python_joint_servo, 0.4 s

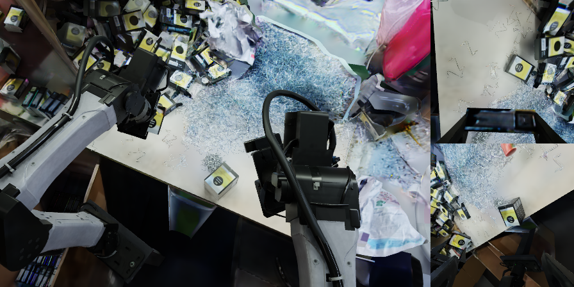R joints 32 94 97 -70 -13 70, 297 3 240, 21 42 -89, -52 -72 -46, 92. L joints 8 79 66 -59 -16 -99, 286 316 159, 26 32 -91, 89 28 35, 67. Camera 89 -42 800, 34 24 -91, 58 -81 0
right.servo_j([0.555, 1.634, 1.694, -1.218, -0.233, 1.221])
right.gripper.move(0.092)
left.servo_j([0.132, 1.376, 1.156, -1.035, -0.276, -1.728])
left.gripper.move(0.067)

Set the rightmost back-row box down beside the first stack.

right.servo_j([0.662, 1.732, 1.662, -1.027, -0.323, 1.573])
left.servo_j([0.078, 1.274, 1.061, -0.967, -0.052, -1.833])
left.gripper.move(0.063)
